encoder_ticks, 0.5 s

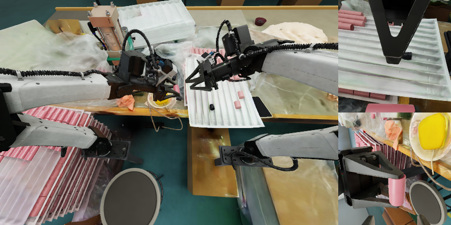R joints 25 80 58 -37 -53 37, 228 -56 195, -5 86 -51, 4 -51 -86, 41. L joints -37 77 38 8 41 18, 220 1 164, 12 -91 -39, -99 -15 5, 41. Camera -86 1 555, 46 5 -89, 5 -100 -3
2331,2953,2713,1623,1443,2468,41,1623,2928,2484,2138,2509,2254,41

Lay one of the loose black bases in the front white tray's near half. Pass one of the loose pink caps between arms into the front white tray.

2333,2932,2711,1626,1454,2473,42,1624,2918,2489,2160,2509,2257,30
